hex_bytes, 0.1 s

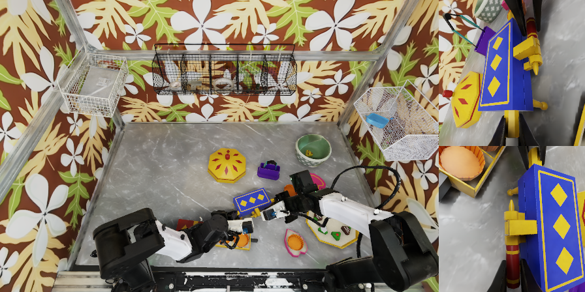R 186 835 357, -61 78 14, -31 -41 86, 13. L 57 827 340, 57 45 68, 24 70 -67, 14. Camera 888, 0 78 63, 100 0 0

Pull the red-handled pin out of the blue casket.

7E07F87E880C8077F7EB5800800800800800800FFF
